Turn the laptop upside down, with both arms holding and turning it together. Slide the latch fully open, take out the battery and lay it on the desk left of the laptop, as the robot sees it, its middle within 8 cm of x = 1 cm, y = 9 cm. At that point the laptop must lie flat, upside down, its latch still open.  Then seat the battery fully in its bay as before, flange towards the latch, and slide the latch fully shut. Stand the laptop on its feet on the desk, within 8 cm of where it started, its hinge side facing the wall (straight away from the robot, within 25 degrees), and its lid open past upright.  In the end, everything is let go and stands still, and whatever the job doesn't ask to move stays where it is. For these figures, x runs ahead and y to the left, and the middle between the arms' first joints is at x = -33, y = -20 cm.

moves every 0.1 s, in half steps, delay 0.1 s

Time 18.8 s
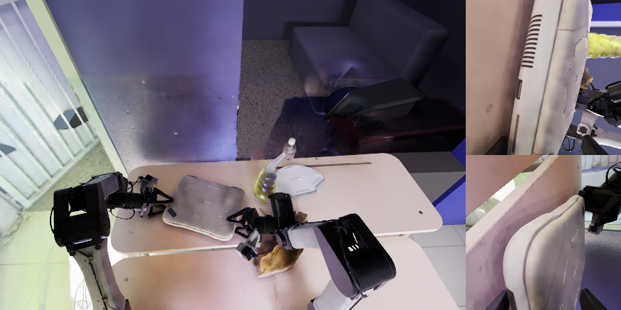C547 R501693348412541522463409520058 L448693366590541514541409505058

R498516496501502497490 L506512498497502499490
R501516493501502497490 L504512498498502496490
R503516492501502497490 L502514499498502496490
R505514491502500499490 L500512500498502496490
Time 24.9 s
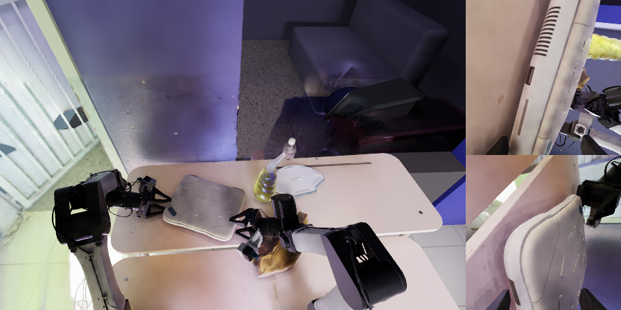C547 R503691346412542524465411528059 L447693366591541511539409515060

R515520509508502488500 L488500507520506511500
R513518510506502489500 L489500509519504509500
R510516509505502491500 L489498509517504508500
R507512506504502494500 L489500511513502505500
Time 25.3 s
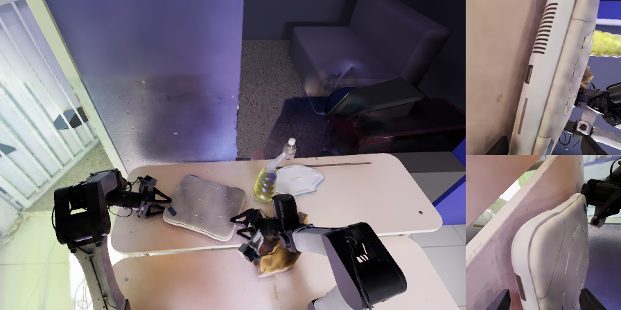C547 R505693347414545525461411525059 L447693366589544510543410509060

R503510503 L493500509510500502500
R503508501 L494498511507498501500
R502506499 L494498511507498501500
R499504498 L496498510
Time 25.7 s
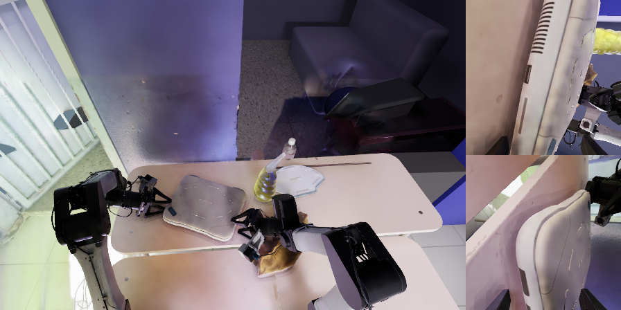C547 R505693347415546526460412524059 L446693366589545510544411507060

L497498508
L498498505
L497498503
hold
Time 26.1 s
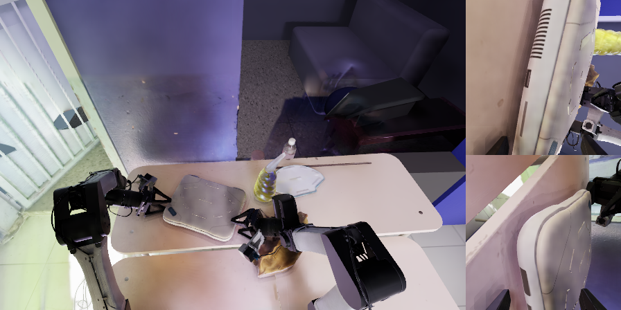C547 R505693347415546526460412524059 L446693367589545511545411505060

hold
hold
R493504503499500503496 L507500497498498494496
R485506506500498504500 L516502496497498493500
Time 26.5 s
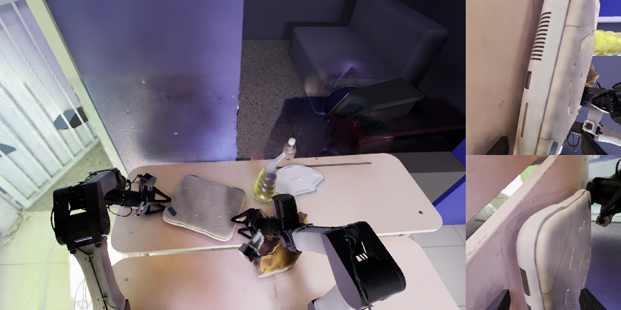C547 R505694348415545526460411524058 L446693367588545512545411504058

R482508510502498506500 L522504491496498491500
R485504506 L523502488494498492500
R484506504502500504495 L524504485494500492495
R484508504499500503495 L524504485492500492495
